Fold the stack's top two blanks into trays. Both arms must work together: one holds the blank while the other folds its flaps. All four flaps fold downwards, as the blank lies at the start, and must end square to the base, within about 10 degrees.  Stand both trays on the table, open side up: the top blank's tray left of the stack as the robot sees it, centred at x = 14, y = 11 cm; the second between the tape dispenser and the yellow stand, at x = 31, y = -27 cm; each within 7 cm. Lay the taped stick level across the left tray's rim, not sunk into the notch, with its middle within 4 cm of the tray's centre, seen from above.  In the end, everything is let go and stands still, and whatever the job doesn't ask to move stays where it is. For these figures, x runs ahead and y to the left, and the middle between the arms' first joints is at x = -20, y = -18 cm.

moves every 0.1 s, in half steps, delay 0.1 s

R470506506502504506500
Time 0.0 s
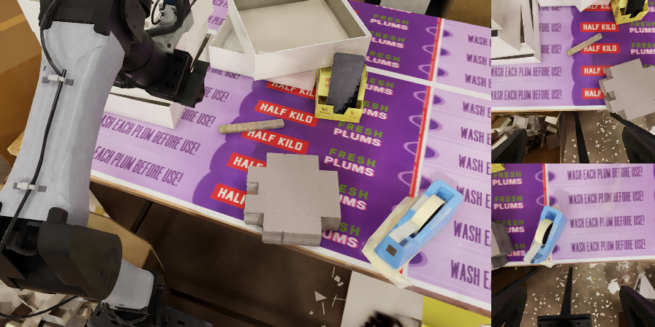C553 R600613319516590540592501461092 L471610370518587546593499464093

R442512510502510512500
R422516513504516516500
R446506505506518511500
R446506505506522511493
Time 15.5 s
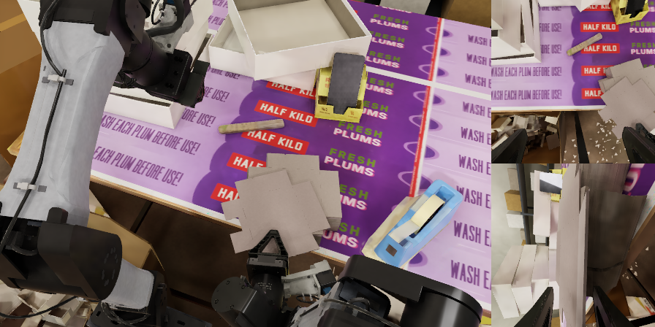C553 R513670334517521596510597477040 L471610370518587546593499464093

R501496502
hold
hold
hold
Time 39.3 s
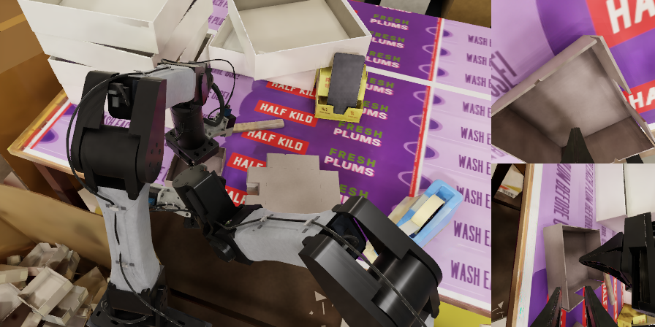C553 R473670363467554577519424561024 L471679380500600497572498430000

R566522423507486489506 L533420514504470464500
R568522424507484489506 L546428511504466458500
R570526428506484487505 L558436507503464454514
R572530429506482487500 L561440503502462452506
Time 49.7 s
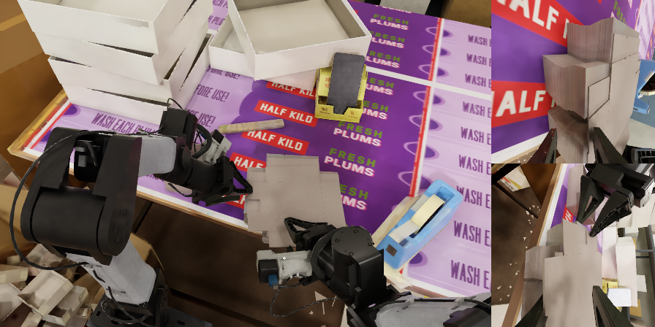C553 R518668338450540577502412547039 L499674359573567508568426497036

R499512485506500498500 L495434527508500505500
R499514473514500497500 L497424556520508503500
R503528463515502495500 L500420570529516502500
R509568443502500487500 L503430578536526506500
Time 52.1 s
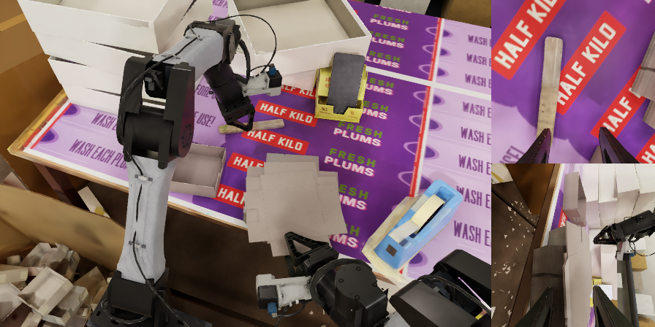C553 R518669331450526583501405531040 L499673409534594503525494403048

L516490539518518502506
L521486539515510499506
L523488541514508497500
L522484532511506496500
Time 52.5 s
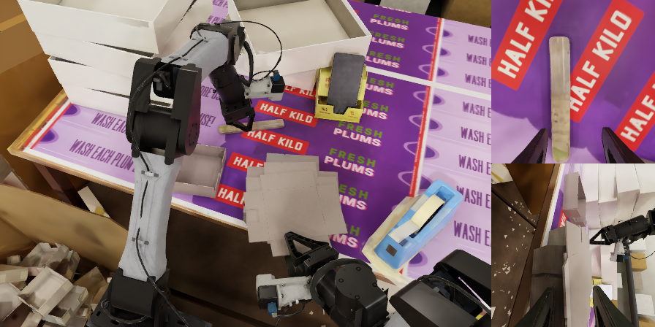C553 R518669331450526583501405531040 L500677412530595504516499401053

L522482530511504496500
L524478530513502495500
L524480530511502496500
L523482528511502494500
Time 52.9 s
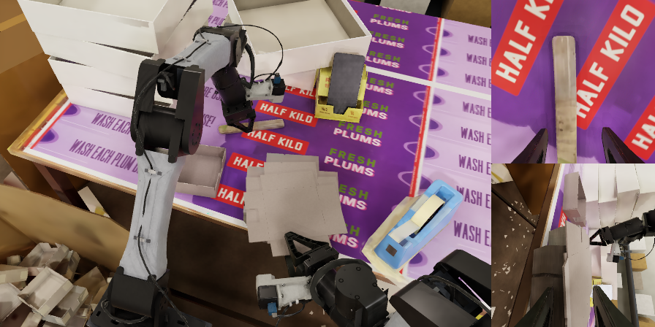C553 R518669331450526583501405531040 L500680414530595504514500401053

L522484526511500494500
L522478524511500494500
L520476520509500495500
L519476518507500495500
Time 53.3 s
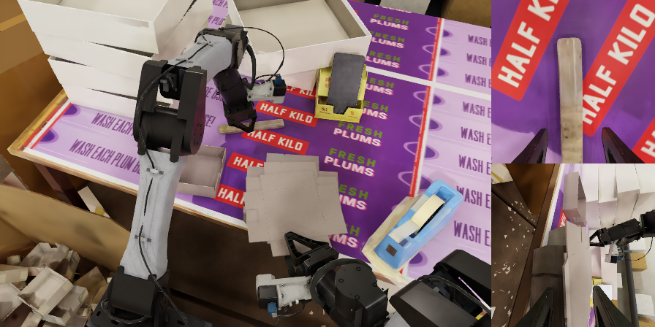C553 R518669331450526583501405531040 L501682416530595505514501401053

L519474518509500495500
L520470520509500495500
L519468518509500495500
L519468518509500495500
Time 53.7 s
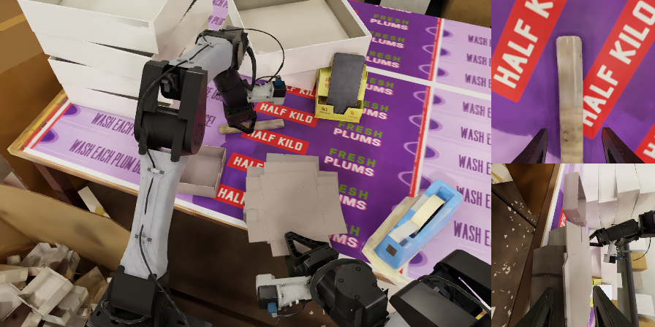C553 R518669331450526583501405531040 L501683416530595504514500401053

L519468518509500495500
L517472513507500495500
L511482507
L505488502
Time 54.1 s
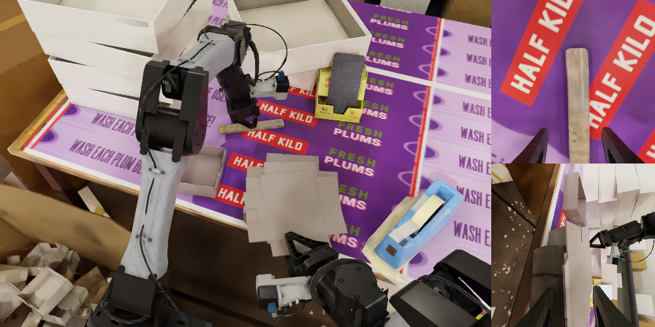C553 R518669331450526583501405531040 L503680418531595508513504401053

L503492501
L503492501
L502494499
L502494499
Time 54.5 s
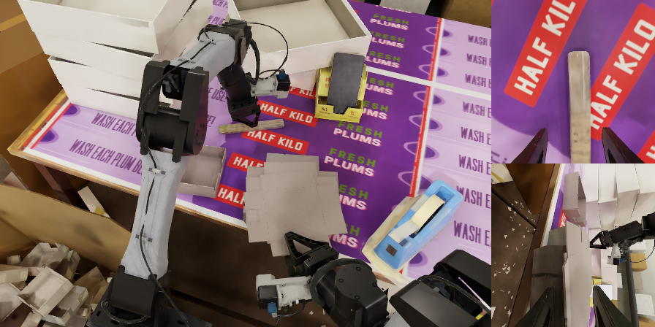C553 R518669331450526583501405531040 L503680418531595508513504401053

L500496500
L500496500
L500496500
L499496498
L498496501
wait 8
R497502486501510497500 L501520497
R493500475500520494500 L504542494502498499500
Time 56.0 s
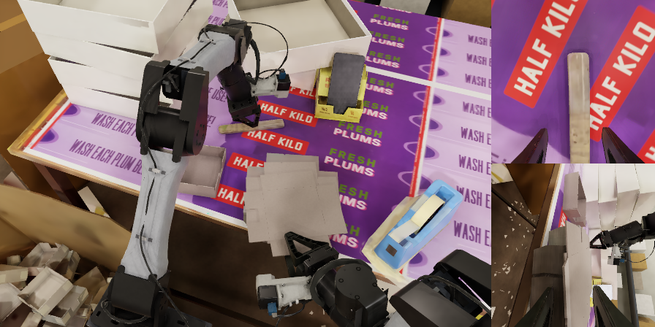C553 R518669331450526582501405531040 L503680419532594508514504401053

R501500478500524494495 L503558486
R516494496503526497495 L501560478494498502500
R524498506502522499478 L502540482
R518504504499514498480 L503528486
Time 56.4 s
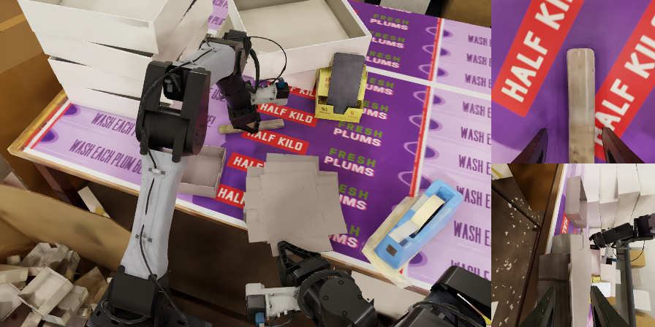C553 R515668327455527585500405530030 L503686419532594510515506401053

R513504502499510498482 L503524486494500502493
R508502499499506498490 L503524484494500502493
R499496492500516500492 L503524484494500502480
R491490486502524499500 L503524484494500502483
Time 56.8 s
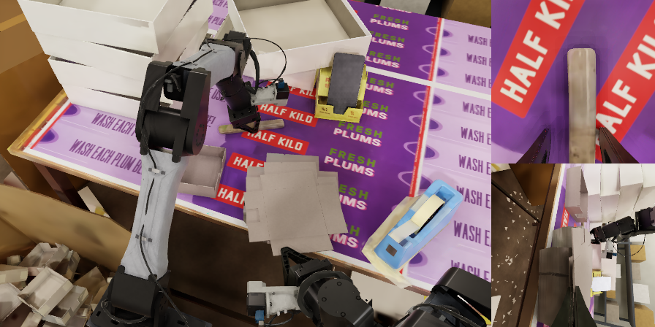C553 R516669327459528587501405531001 L504686419532594511515506401043

R482490485501536502500 L503522486494500502477
R476488492501548504500 L502522487494500502484
R475488494503554508500 L500520487496500501489
R479490495505558509500 L500518487496500501489
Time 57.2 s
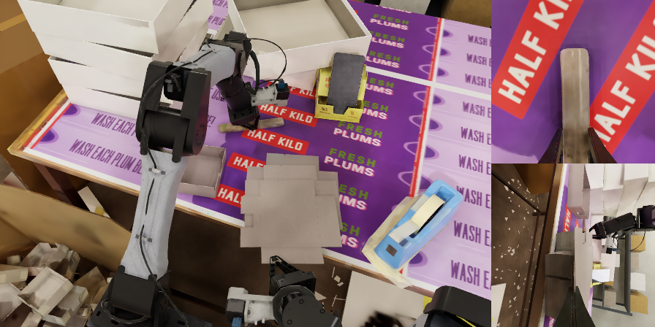C553 R511669323471530591501405531001 L504687419533594510515506401024

R485492499507552508500 L499502485494500502489
R492492501508546510500 L496484484494500502490
R501492504508536510500 L491464480496496501490
R504492505508526510500 L484444478499490503490
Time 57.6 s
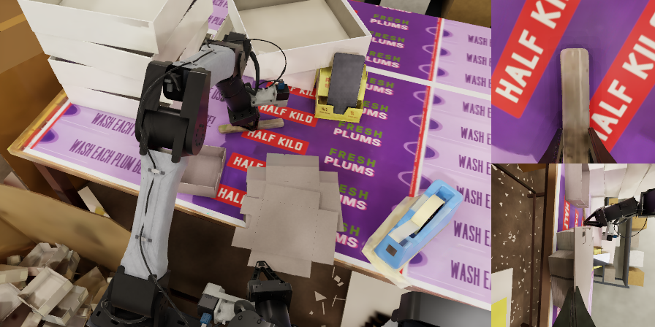C553 R506669321491530595506405530001 L504686417533594509515504401024

R503492508507516508514 L475428477503474501490
R498492507504510505506 L468418477504462501490
R496496506503506503520 L458424473504450501490
R491498505503504503517 L453436475505444502490
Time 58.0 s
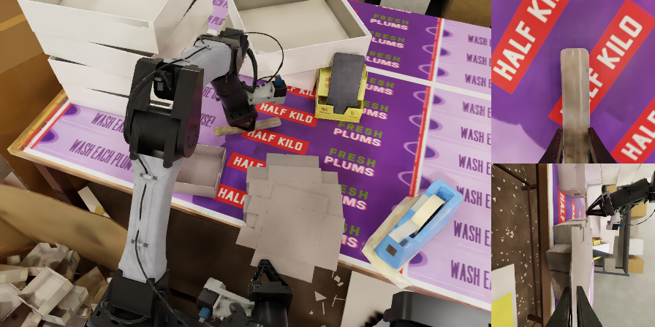C553 R507668321497528596511405528011 L501678411531594511526502404024

R503504508503498501526 L446450468501440504490
R513508508504494499516 L442456468501438504490
R539516514503484490507 L437462467501438504490
R561530521501474478500 L433464467503436503490
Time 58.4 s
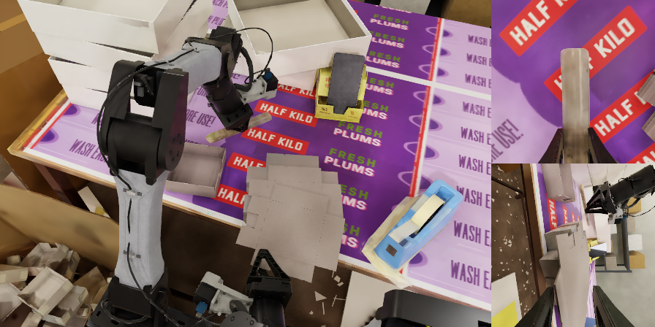C553 R507666323495522597522405522039 L496672404527595518550503414024

R565534526501468472500 L430468466503436503490
R551538524500460466500 L430472466503436503490
R526536514497462467500 L430478466503436503490
R508532504495466470500 L429484464503436503490
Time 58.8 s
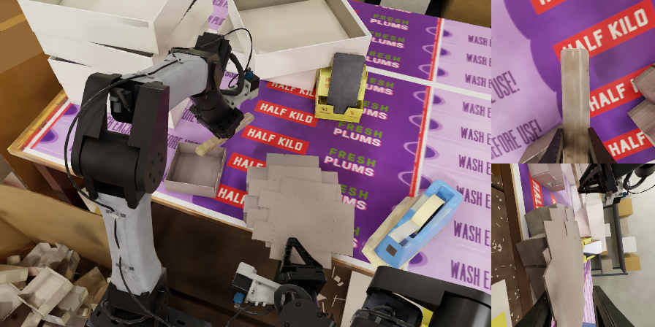C553 R520667329490517598519404518039 L488668396520595525573503432024

R490520495497472480500 L429488464503438503490
R489518493496480484500 L435492468503442503490
R493518492495484487500 L446492479504452505490
R498514494496488489500 L452496485504464505490
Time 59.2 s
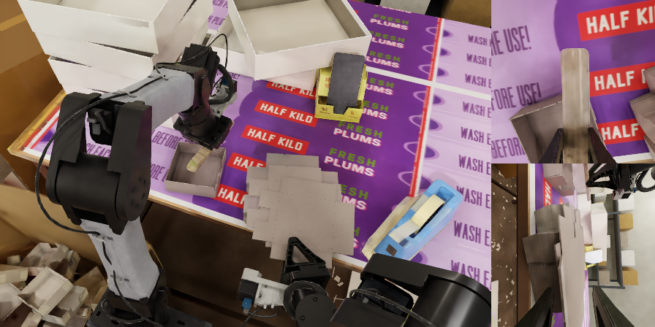C553 R519668329482518597511403520039 L481667388513595529588502453024

R500514494497490491500 L455496489504474505490
R500512494497492491500 L458498490504480505490
R501508496497494492500 L463496492506484504490
R501506497 L466496495506488504490
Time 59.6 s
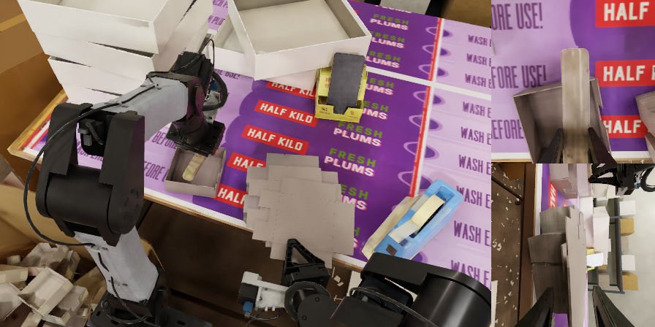C553 R519670329479520596508403522039 L477668384509595530593502464024

L469494496504490505490
L470494498504492505490
L471496496504492505490
L471498496504494505490
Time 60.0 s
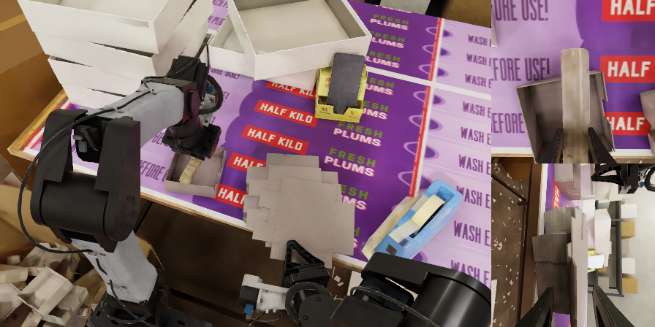C553 R519670329478521595505403522039 L475668383509595530594502466024

L475496501506494504490
L479494506506496504490
L481492507504496505490
L481492507504496505490
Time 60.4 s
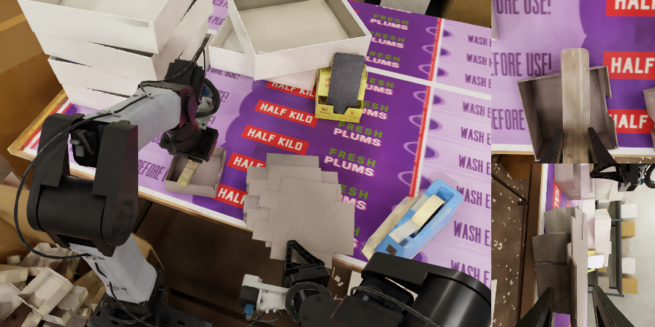C553 R519670329478521595505403522039 L474669382508595530594502467024

L481492507504496505490
L481492507504496505490
L485492505504498505490
L489494506
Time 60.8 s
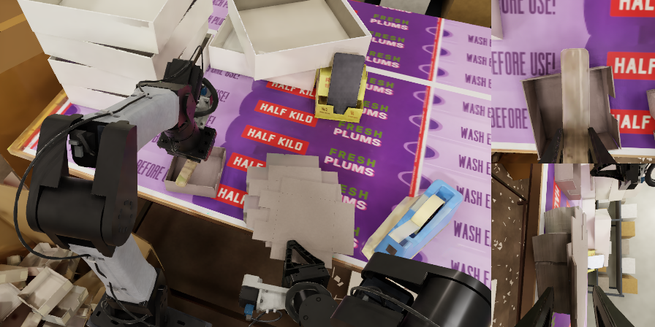C553 R519670329478521595505403522039 L472669382507595531595503468024

L495496504
L497498503
hold
hold
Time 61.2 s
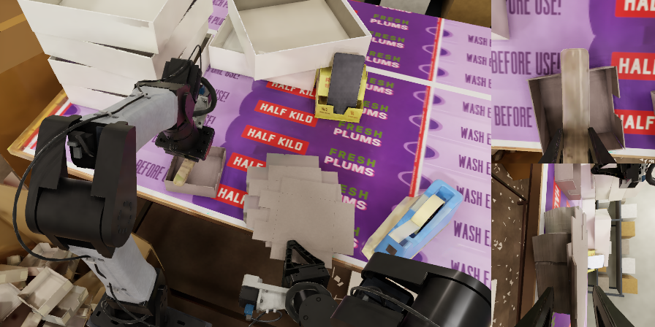C553 R519670329478521595505403522039 L471668382506595532595505469024

hold
hold
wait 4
R508496493497500499500 L503510501
R515492488495500498500 L503518501
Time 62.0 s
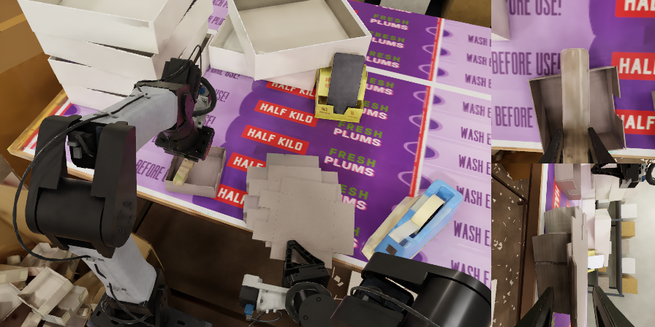C553 R520671328478522595504403523039 L471668383506594532595505469024

R515484488496502501500 L501526496
R506480494 L499534485494502500490
R503488497499500504500 L499538485492502501490
R503494497 L499538485492502501490
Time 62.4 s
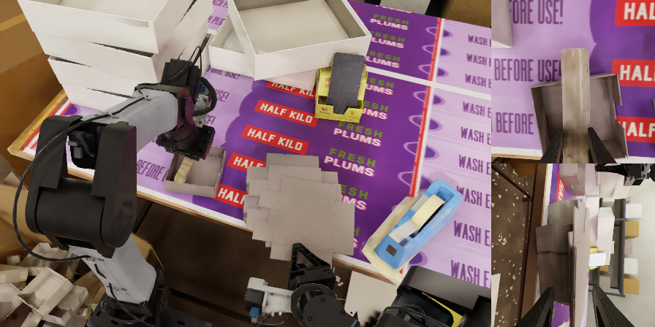C553 R522670327479525595502403526039 L471669384506593536595506469024

R503492497 L499540485492502501490
R501494497 L498538484490500502490
R499494498 L498540484488500502490
R497496499 L499540485489500500490
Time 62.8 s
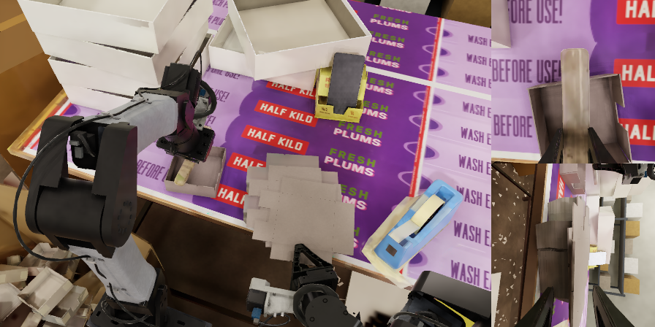C553 R523669326480525595502404526039 L471670384506593537595506468024

R497496499 L498538484489500500490
R497496499 L500534483489500500490
R497496499 L500530483490500502490
L501530485490500502490
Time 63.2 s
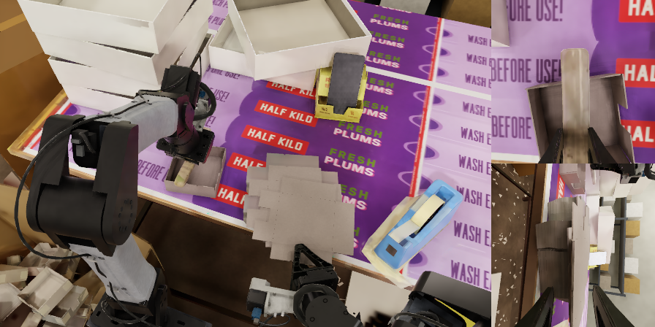C553 R523669326480525595503404526039 L471672384506593537595506468024

L501530485490502502490
L501528485490502502490
L502524487492502501490
L501514491
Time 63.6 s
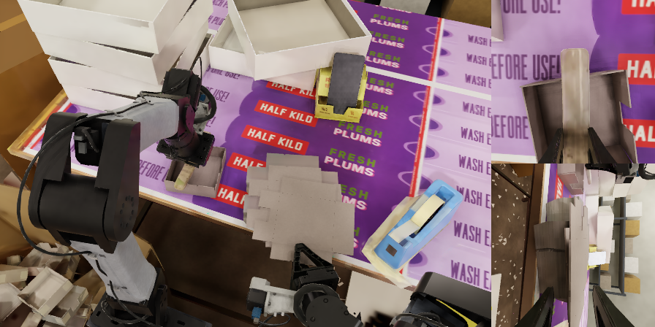C553 R523669326480525595504404526039 L471674383506594534595506468024

L502506495
hold
hold
hold
R500500500500500500487 L500500500498500501514
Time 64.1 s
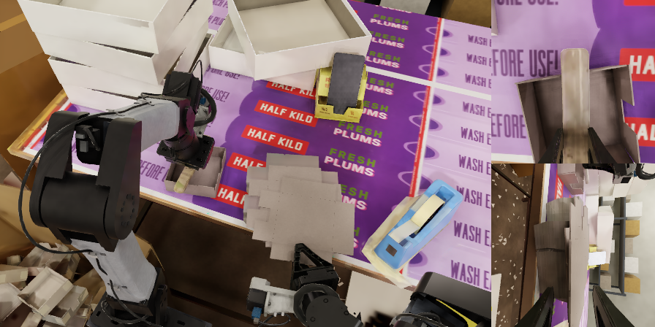C553 R523669326480525595504404526039 L471675382506594533595506468024

R500500500500500500487 L500500500500500500511
R500500500500500500494 L501498502500500500506
L501498502
hold
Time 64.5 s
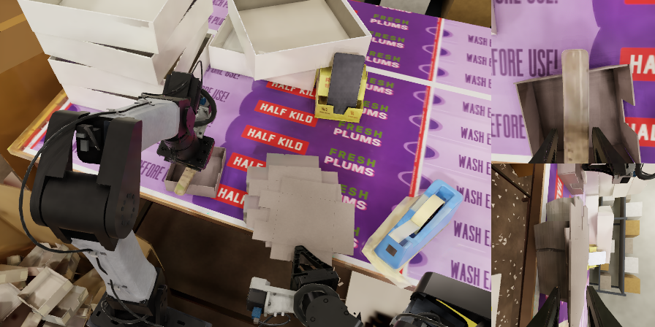C553 R523669326480525595504404526027 L471676382505594532595505468034

hold
R500500500500500500486 L499498503500500500515
R500500500500500500486 L501498502500500500515
R500500500500500500494 L501498502500500500507
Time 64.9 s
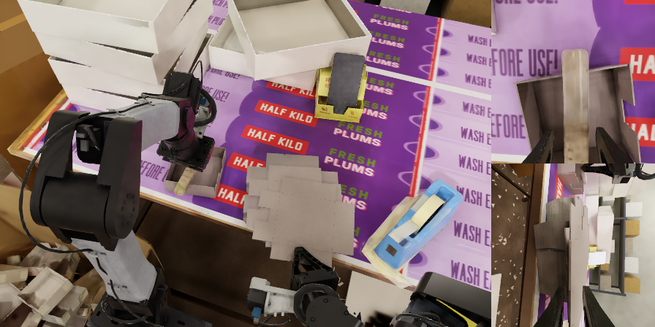C553 R523669326480525595504404526017 L471676382505594532595505468045

hold
hold
hold
R500500500500500500492 L501482502
R500500500500500500492 L501466502
